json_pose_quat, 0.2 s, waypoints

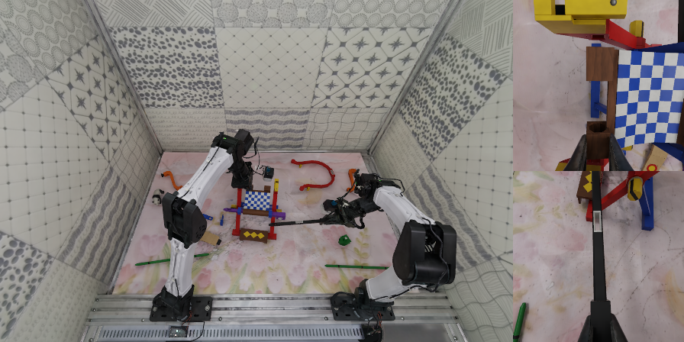R 266 -215 123, 1 66 -75, 100 5 5, 16. L 378 81 191, 5 -29 -96, -99 9 -8, 20. Camera -118 57 881, 64 -1 -77, 0 -100 0
{"right": {"position": [0.266, -0.215, 0.123], "rotation": [0.238, -0.639, -0.683, -0.261], "gripper": 0.016}, "left": {"position": [0.378, 0.081, 0.191], "rotation": [0.078, 0.662, -0.735, 0.124], "gripper": 0.020}}

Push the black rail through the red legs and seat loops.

{"right": {"position": [0.281, -0.231, 0.133], "rotation": [0.256, -0.651, -0.663, -0.267], "gripper": 0.000}, "left": {"position": [0.380, 0.083, 0.182], "rotation": [0.082, 0.663, -0.735, 0.113], "gripper": 0.000}}
